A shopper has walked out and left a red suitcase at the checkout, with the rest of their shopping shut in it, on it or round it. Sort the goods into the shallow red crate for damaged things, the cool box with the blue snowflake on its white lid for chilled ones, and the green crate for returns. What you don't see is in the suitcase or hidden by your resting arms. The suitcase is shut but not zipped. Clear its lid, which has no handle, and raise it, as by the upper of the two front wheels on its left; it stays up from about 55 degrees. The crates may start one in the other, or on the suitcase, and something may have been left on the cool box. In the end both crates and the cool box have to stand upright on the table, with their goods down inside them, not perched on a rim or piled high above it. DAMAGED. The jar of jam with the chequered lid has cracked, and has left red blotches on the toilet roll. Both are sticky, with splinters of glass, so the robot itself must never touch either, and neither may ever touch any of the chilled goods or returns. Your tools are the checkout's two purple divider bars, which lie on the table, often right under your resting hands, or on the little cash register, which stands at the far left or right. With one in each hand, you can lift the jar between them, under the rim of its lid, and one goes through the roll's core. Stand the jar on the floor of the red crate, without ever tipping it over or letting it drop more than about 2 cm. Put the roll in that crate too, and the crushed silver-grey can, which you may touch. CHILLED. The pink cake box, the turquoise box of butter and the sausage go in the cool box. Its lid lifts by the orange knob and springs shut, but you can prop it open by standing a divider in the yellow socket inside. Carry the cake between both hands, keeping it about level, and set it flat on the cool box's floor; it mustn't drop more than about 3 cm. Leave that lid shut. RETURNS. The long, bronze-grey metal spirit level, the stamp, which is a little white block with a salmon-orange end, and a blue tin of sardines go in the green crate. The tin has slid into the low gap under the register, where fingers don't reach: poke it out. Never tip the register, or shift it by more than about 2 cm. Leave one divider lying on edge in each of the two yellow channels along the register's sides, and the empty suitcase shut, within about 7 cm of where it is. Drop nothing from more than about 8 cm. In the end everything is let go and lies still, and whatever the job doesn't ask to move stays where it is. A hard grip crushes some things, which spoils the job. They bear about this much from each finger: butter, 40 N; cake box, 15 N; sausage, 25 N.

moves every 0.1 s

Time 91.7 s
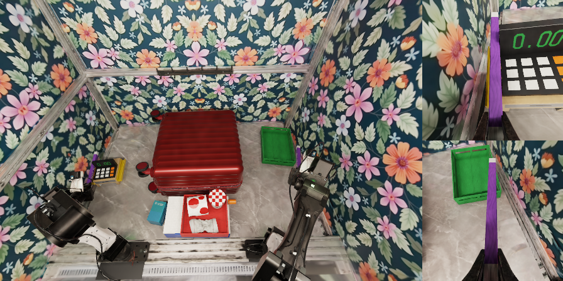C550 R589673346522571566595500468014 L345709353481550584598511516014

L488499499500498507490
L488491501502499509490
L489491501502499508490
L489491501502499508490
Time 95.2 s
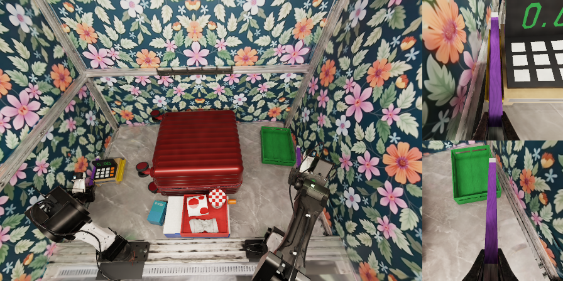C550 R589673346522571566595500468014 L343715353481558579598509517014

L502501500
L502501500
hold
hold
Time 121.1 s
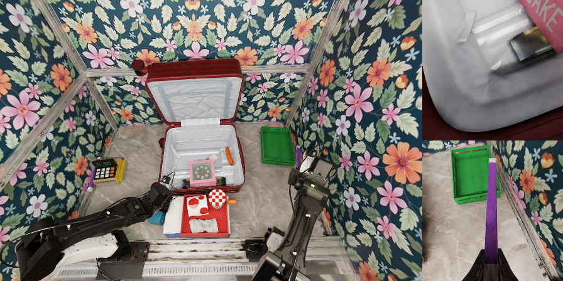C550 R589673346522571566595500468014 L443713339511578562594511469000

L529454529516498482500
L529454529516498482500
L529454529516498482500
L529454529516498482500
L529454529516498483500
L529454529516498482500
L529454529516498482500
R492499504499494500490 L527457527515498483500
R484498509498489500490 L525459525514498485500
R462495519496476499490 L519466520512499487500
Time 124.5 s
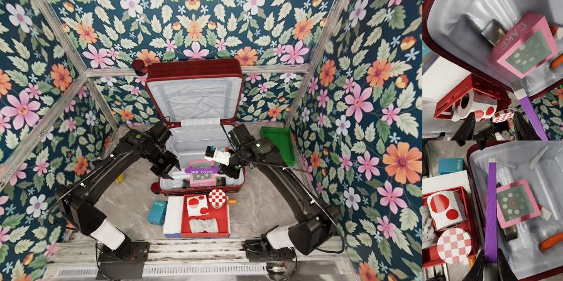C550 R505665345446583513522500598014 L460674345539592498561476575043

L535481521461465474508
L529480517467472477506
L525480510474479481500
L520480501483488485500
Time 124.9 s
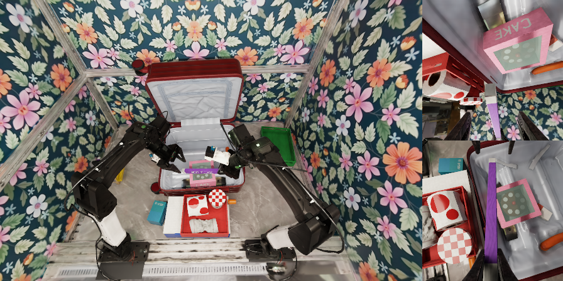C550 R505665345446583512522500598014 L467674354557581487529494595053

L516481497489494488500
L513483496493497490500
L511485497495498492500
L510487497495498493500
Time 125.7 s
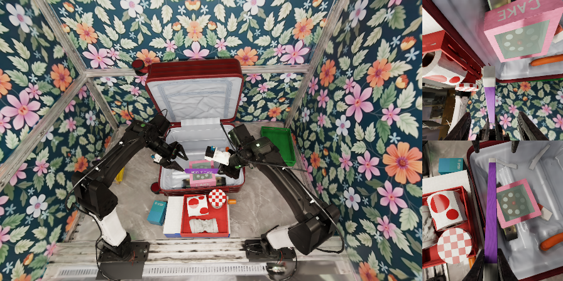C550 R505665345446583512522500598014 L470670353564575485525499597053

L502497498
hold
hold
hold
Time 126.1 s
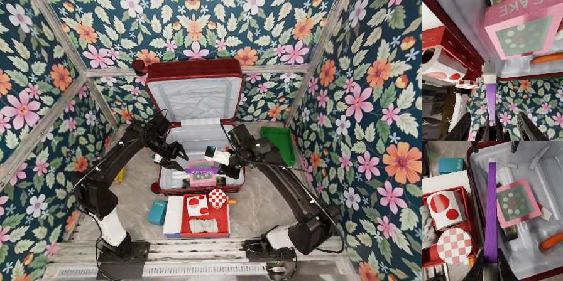C550 R505665345446583512522500598014 L470669353566574484525499597053

hold
L500505499
L501509499
L502519497501500502500
L502526497
L502521498503500501500
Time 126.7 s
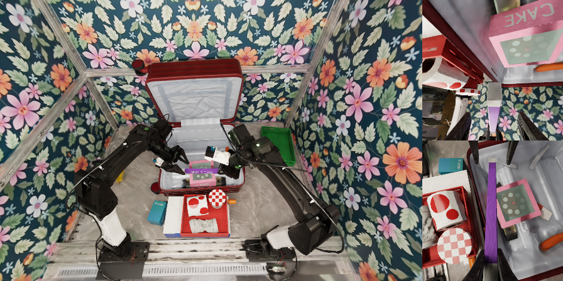C550 R505665345446583512522500598014 L470677352564574481524504597053

L502512501505500500500
L501504503507500499500
L500503502506500500500
L499502500505500500500
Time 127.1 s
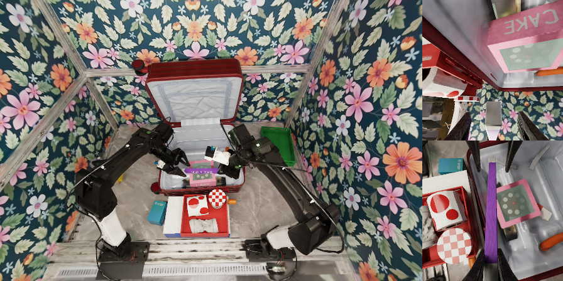C550 R505665345446583512522500598014 L471680352565574482524502597053

L499501500505500500500
L499500499504500501500
L499498499504500501500
L499496499504500501500
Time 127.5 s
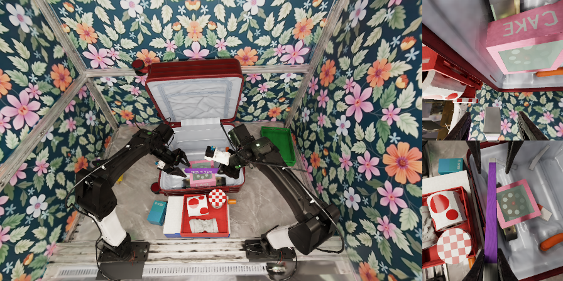C550 R505665345446583512522500598014 L471681352565574482524502597053

L499496499504500501500
L499496499504500501500
L499497499504500501500
L498497499504500501500
L498499499
L498502500
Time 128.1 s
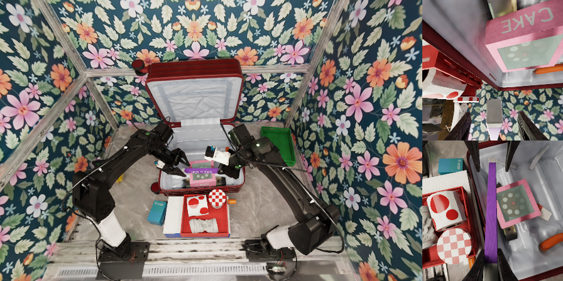C550 R505665345446583512522500598014 L471680352565575485524499597053

L499503500
L500503500
hold
hold
hold
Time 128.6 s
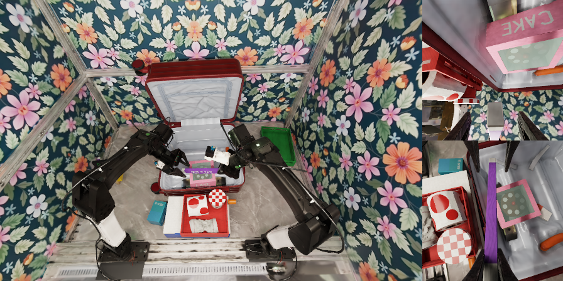C550 R505665345446583512522500598014 L471680352564575485524499597053

L500500500499500500460
L500500500499500500460
L500500500499500500466
L501500501500500500485
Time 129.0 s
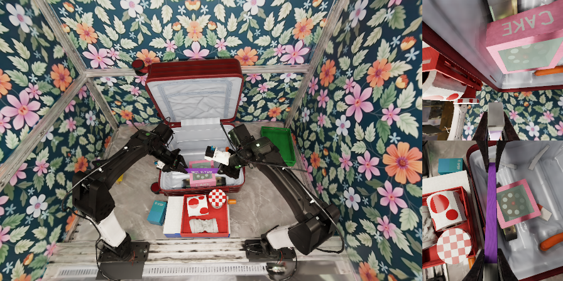C550 R505665345446583513522500598014 L471680352564575485524499597014

L501500501500500500487
L501500501500500500487
L501500501500500500487
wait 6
R500500500499500500521
R500500500499500500521
R500500500499500500518
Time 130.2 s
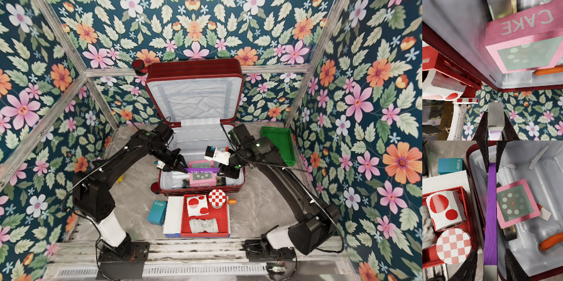C550 R505665345446583513522499598033 L471680352564575485524499597014

hold
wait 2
R503493498
R506487497
R514472495
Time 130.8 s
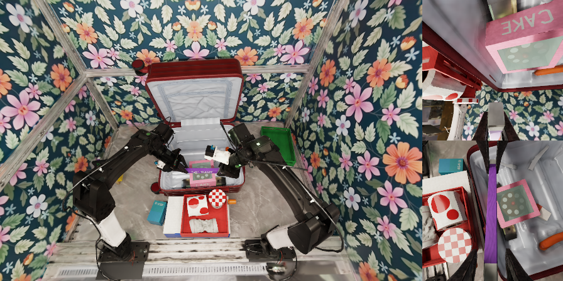C550 R505663345446583513522499598034 L471680352564575485524499597014

R521462492
R508474476496498498500
R490494458492495495500
R474518439489493492500
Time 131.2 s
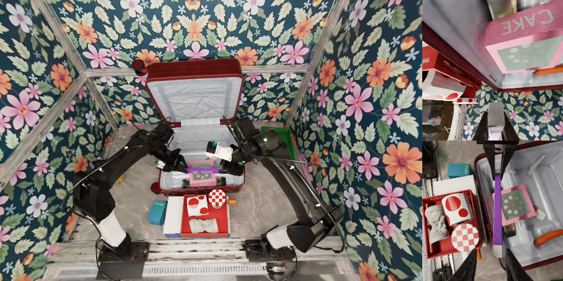C550 R505654339446584510517500599034 L471680352564575485524499597014

R470528433489495490500
R477533433492499489500 L495497499504503500490
R481531438496501490500 L491493497509505501490
R483534445500502492495 L479483492521513503490
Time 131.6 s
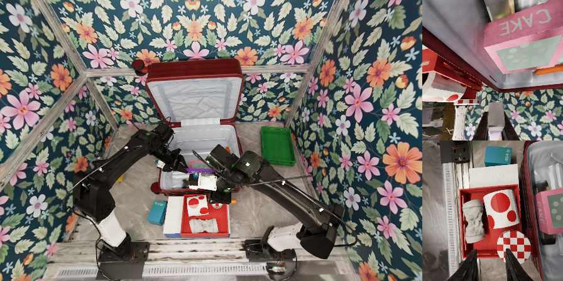C550 R495665314457590494504509600033 L471680352563576486527495596014

R484536449503502493495 L468472487531519504490
R484543456506501494495 L457463480540525507490
R482547462508500495500 L451462476544529510490
R484539476508501498500 L448469473544532515490
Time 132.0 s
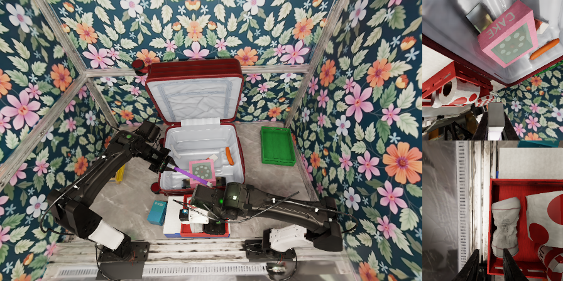C550 R492680294468594493495506600028 L459669347558581503548463580014

R487527487508503501500 L447476472542533519490
R489513500506505503500 L449482472543535522490
R492506504505505503500 L451484472545536524490
R495502506503504502500 L458487475545536523490
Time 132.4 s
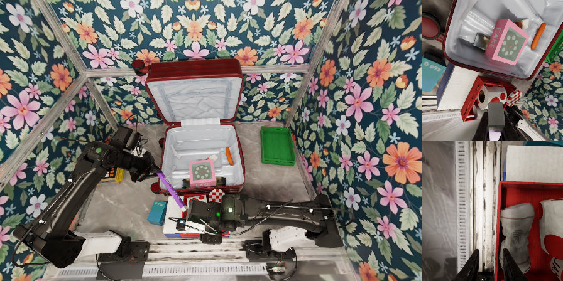C550 R490684292467594497496502600028 L445661338547585522576448539014

R497503505503503501500 L465487480545535522490
R498503504502502501500 L474489486544533519490
R499503503 L480489491543532517490
R499503502 L486487496545532516490
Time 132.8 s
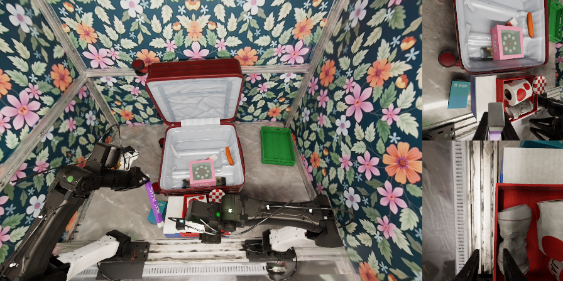C550 R489685292466594498497501600028 L438658331543582538589454498014

R500502502 L490484498547533515490
L493483500550532516490
L495482500552530516490
L497480501552528517490
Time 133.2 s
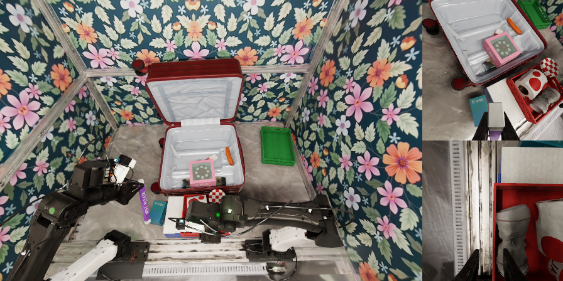C550 R489685293466594499498500600028 L434656325548567556585480451014

L498479502552526518490
L499478505544520515490
L501478506537515512490
L503479508526509507490
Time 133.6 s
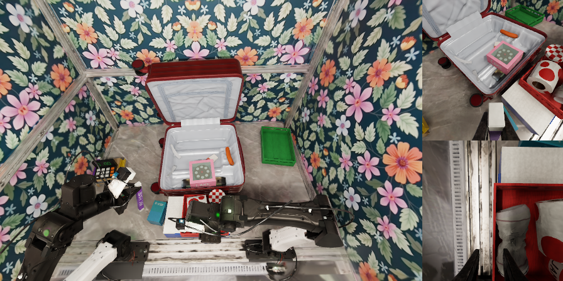C550 R489686293466594499498500600028 L433655324551555566575509435014

L503481508519506503490
L502482508514503501490
L502484507512502499490
L502485506511501498490
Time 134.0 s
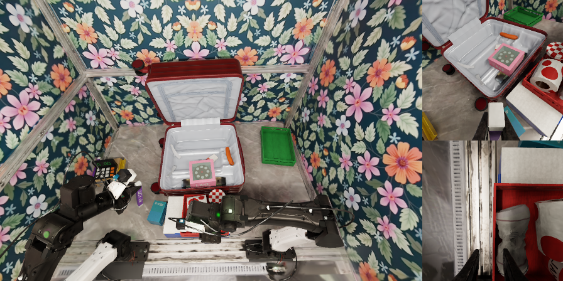C550 R489685293466594499498500600028 L433654325551552568572518433014

L502485506510501498490
L502486505509501498490
L502488504507501498490
L502492503504500499490
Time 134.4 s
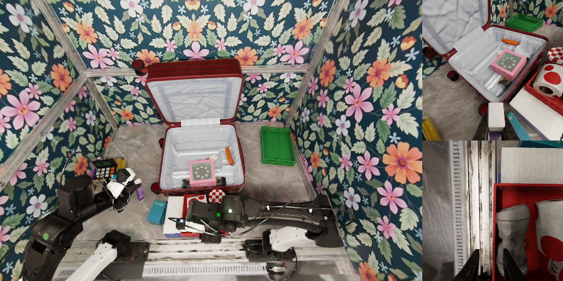C550 R489685293466594499498500600028 L433651326553546572571522434014

L501496501
hold
L498501501
L498501501
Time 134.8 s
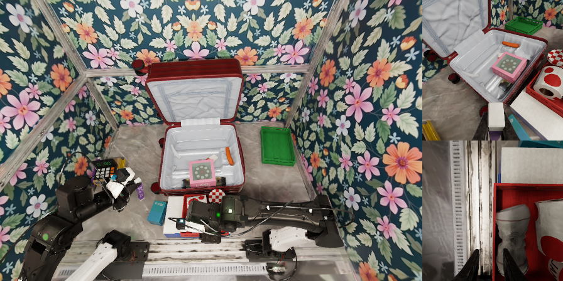C550 R489685293466594499498500600028 L434650326553545572571523434014

L499501501
hold
hold
hold
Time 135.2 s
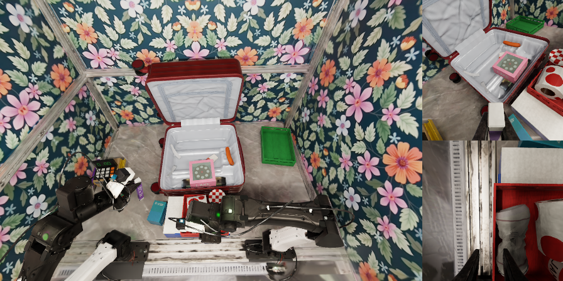C550 R489685293466594499498500600028 L433650326552545573572523434014

hold
hold
hold
R500503500
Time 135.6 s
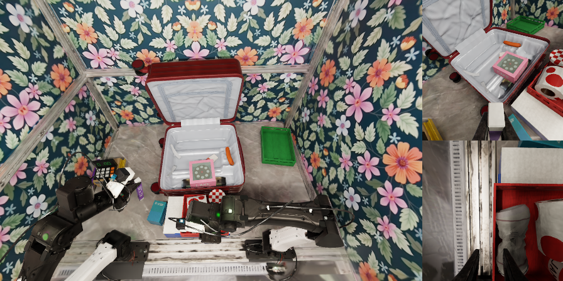C550 R489685293466594499498500600028 L433650326552545573572523435014

R500507500
R498518500
R496525500
R494527501
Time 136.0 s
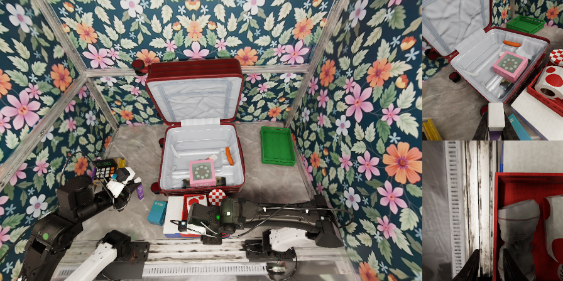C550 R491692292469595499498501600028 L433650326552545572572522434014

R491524501
R489515501501500504500
R489510501501500504500
R490505501500500503500
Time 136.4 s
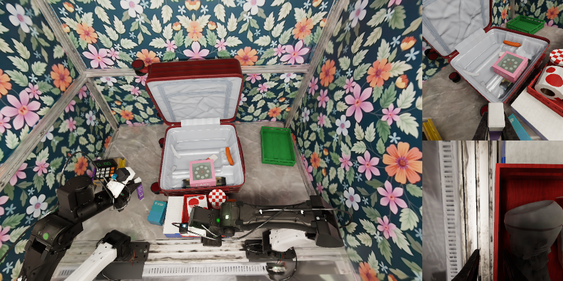C550 R490698292467595499498500600028 L433650326552545572572522434014

R492505501
R494504500
R496504500
R497503500
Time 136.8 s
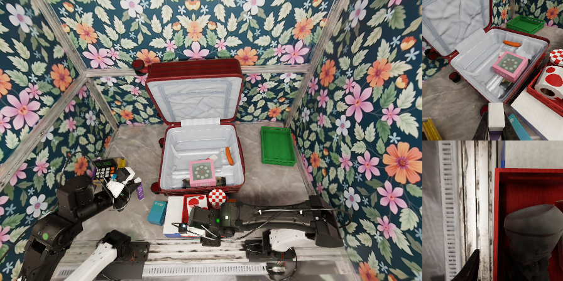C550 R489698293466594499498500600028 L433650326552545572572522434014

R497502501
R497503501
R497503501
R497502500
R498501500
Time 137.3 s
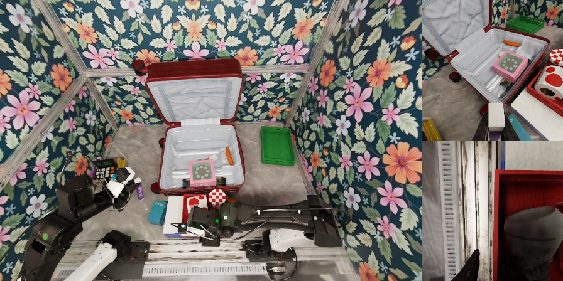C550 R489699293466594499498500600028 L433650326552545572572522434014

hold
hold
hold
hold
R500500500500500500472
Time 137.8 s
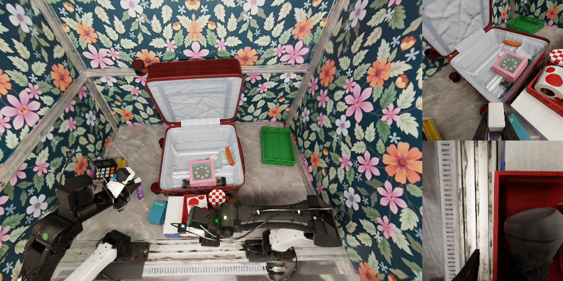C550 R488699293466594499498500600019 L433650326552545572572522434014

R500500500500500500472
R500500500500500500490
hold
hold
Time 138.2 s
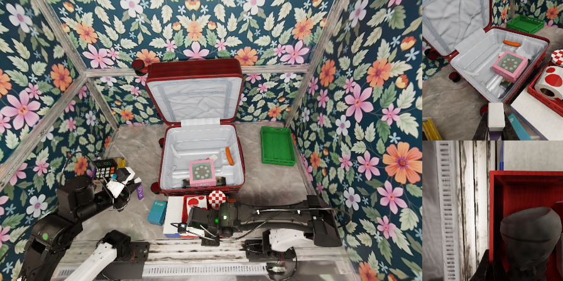C550 R488699293466594500498500600004 L433650326552545572572522434014

hold
hold
hold
R500498499
R500497499
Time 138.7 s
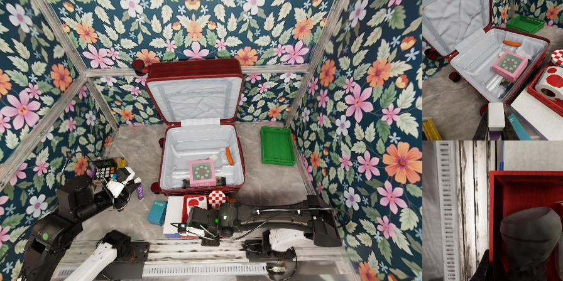C550 R488699293466594500498500600004 L433650326552545572572522434014

R500493499
R500489499
R501480499
R501472499
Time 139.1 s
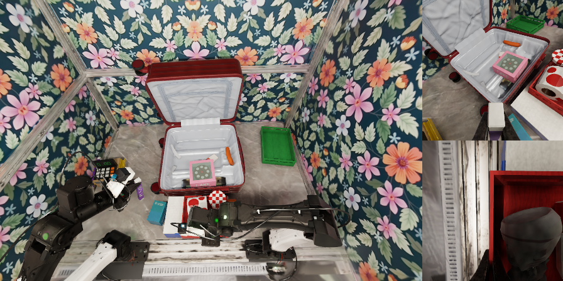C550 R489698292468595498497501600004 L433650326552545572572522434014

R499462501
R498455502
R498452503502500502497
R501454503
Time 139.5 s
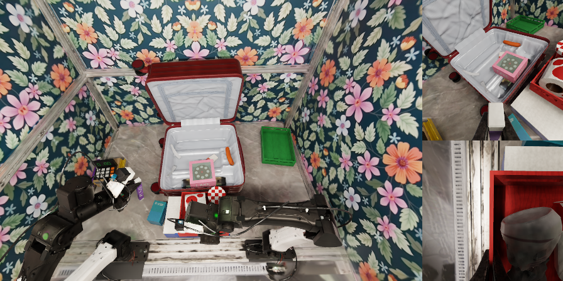C550 R488686292466594497497502600004 L433650326552545572572522434014

R503458502
R504460502
R504467502
R504474502
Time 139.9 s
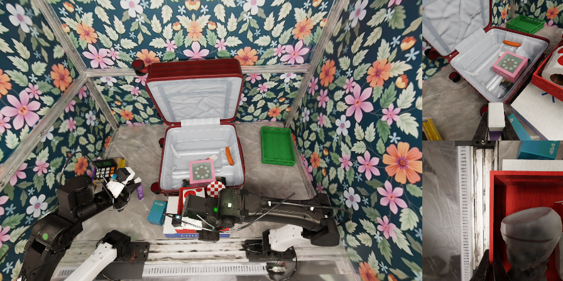C550 R488676292466594497497502600004 L433650326552545572572522434014

R504483502
R503489502
R501490502502501502497
R499489503503501503497
